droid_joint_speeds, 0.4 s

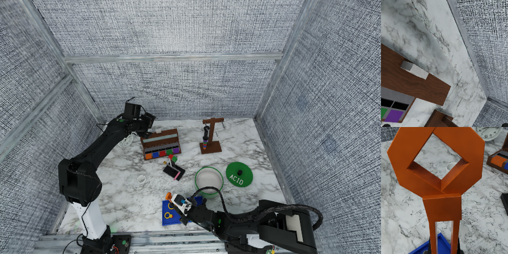R joints 73 79 11 51 13 4, 138 13 102, 49 82 -30, 86 -51 1, 21. L joints -14 114 102 -35 11 -76, 514 134 203, 61 -36 -71, 59 -40 70, 86. Camera -61 -66 846, 66 -1 -76, -3 -100 -1

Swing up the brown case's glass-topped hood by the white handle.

[0.00, 0.00, 0.00, 0.00, 0.00, 0.00, 0.60, 0.00, 0.00, 0.00, 0.00, 0.00, 0.00, 0.53]
